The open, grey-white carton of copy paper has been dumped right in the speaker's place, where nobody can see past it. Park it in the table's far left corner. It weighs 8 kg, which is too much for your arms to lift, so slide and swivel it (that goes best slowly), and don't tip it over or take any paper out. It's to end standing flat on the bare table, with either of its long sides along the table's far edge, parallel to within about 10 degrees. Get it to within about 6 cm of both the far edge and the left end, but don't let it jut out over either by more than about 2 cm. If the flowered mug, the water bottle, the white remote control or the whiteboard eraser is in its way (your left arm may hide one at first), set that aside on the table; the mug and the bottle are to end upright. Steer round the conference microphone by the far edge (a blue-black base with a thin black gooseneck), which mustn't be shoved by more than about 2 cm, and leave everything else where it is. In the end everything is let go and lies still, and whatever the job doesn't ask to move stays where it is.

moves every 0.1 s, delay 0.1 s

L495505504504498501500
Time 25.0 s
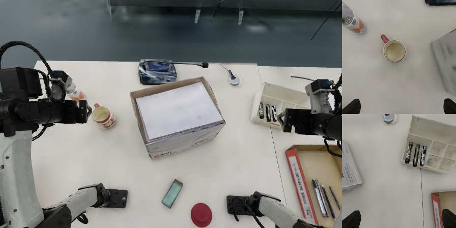C568 R600629299503587548600500494094 L421634310505589545600497495094

L490511508508497502500
L483518514514494503500
L476515520521492505500
L472511526527490506500
L470508532530490507500
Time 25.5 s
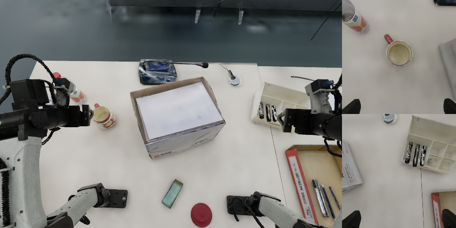C568 R600629299503587548600500494094 L417646311502587550600498500094

L468507536532489508500
L467505537533489508500
L466502538533489509500
L465498538534489509500
L464495538535488510500
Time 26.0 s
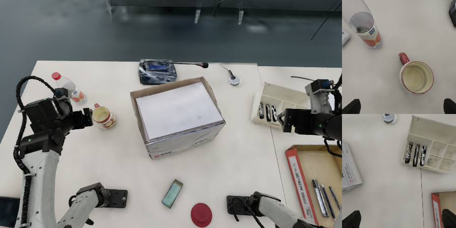C568 R600629299503587548600500494094 L408660319491571570599500512094

L463493536536488510500
L463491536536487510500
L464490534534488510500
L470485528529490509500
L473479523527491509500
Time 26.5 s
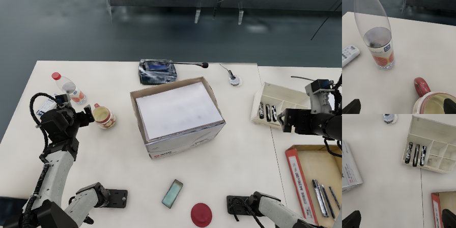C568 R600629299503587548600500494094 L399672329479550584597501524094

L475475520525491508500
L477479517523492507500
L480484512519492506500
L482484509517493506500
L484482507515494505500
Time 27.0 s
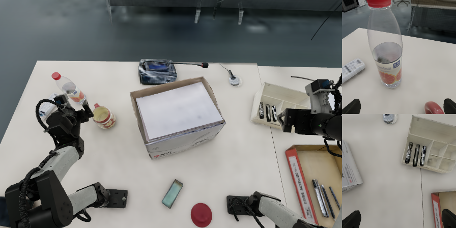C568 R600629299503587548600500494094 L393674336472533590595500530094

L485484506514494505500
L486487505513494504500
L487491504511494503500
L488491502510494503500
L489488501509495503500
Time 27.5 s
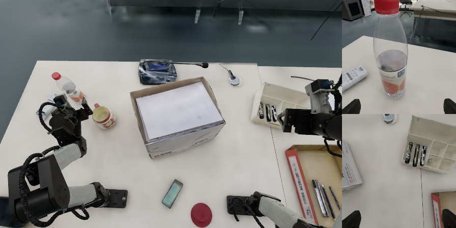C568 R600629299503587548600500494094 L390674338468524592594499533094

L491487499508496503500
L492488499507496502500
L493490498505496502500
L493493498504496501500
L494495498503497501500
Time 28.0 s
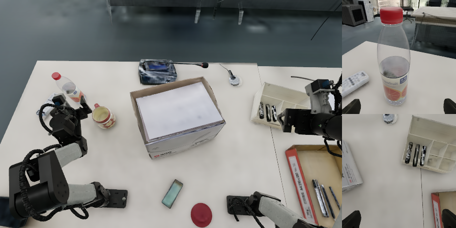C568 R600629299503587548600500494094 L389672339466518592594499535094

L496497498
L498499499
hold
hold
hold
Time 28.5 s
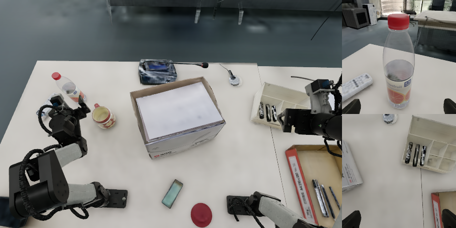C568 R600629299503587548600500494094 L388671338463515592593499537094

hold
L495502512
L489503524
L483501536
L479492544503500501500
L484487533504500502500
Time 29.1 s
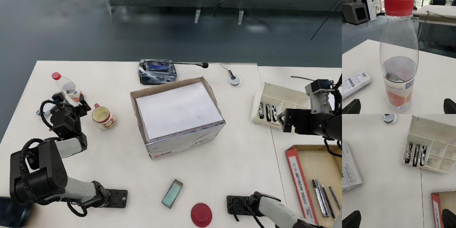C568 R600629299503587548600500494094 L385675345463519591593499537094

L486491531
L486495531
L484495535
L485495533
L490495522
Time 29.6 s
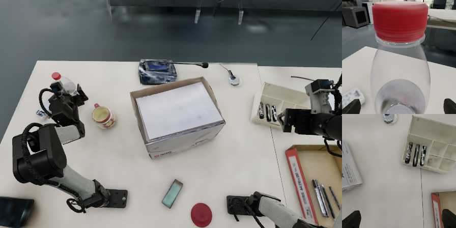C568 R600629299503587548600500494094 L380675357463516592593499537094

L494497513499500500495
L497499507498500499495
L497499506498500499493
L497498506499500499493
L497497506499500500493
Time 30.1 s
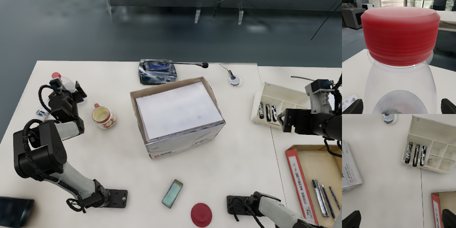C568 R600629299503587548600500494094 L379675360463515592593499537087

L498498505499500500493
L499501502499500500493
L500503501499500500495
L500502500
hold
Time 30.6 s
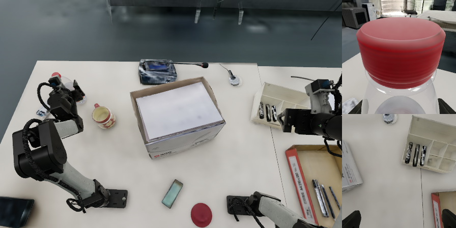C568 R600629299503587548600500494094 L378674361463516592593499538076

hold
hold
L500499500500500500495
L500499500500500500495
L500499500500500500493
L500499500500500500493
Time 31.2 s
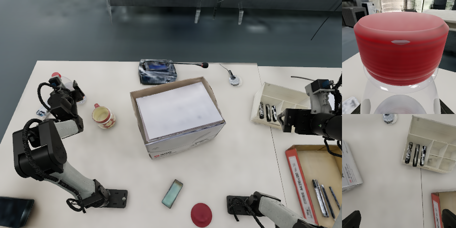C568 R600629299503587548600500494094 L378674361463516592593499538071

L500499500500500500493
L500499500500500500493
L500499500500501500493
L500499500500501500493
L500499500500501500495
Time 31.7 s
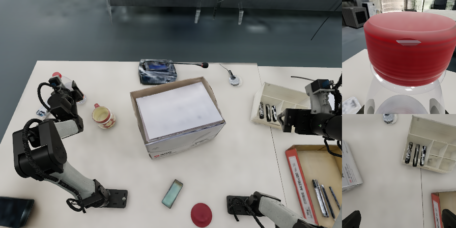C568 R600629299503587548600500494094 L378674361463516591593499538062

L500499500500501500495
L501491500500501500506
L501483501
L501476500
L502468499
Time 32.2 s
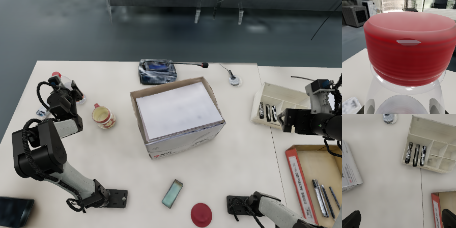C568 R600629299503587548600500494094 L377674362463518591592499538062

L502468499
L502469500505501502500
L502473501506501502500
L502475500506501502500
L502474501506501503500
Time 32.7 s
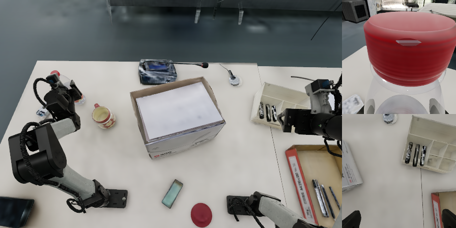C568 R600629299503587548600500494094 L377673361463522590592499538062

L502473501507501503500
L502474501507501503500
L502479501506501502500
L502487502504501502500
L501493502503501501500
